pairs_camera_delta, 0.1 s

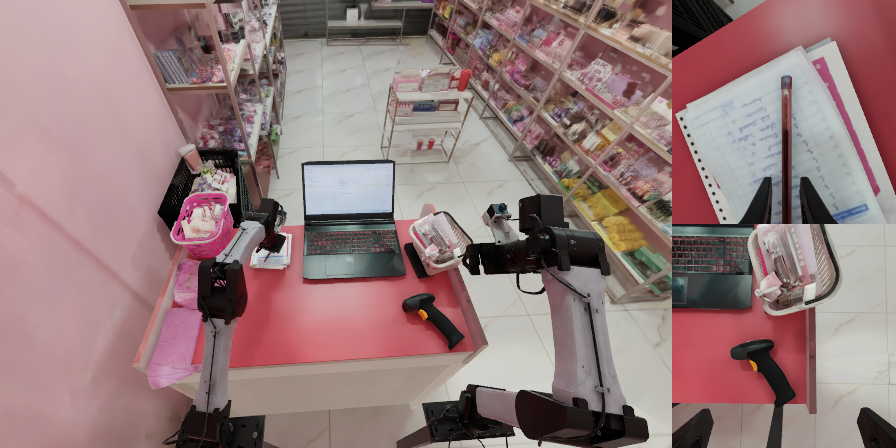R 352 86 680, -5 20 98, 100 -5 6, 95. L -234 82 1063, -7 35 93, 93 36 -7, 20. Camera 901, -1 -65 -76

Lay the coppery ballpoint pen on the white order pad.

R: position x=+0 y=+0 z=+0 grip=+1 | L: position x=+0 y=-13 z=-34 rotation rx=+0.3 ry=-0.1 rz=+0.0 grip=+5
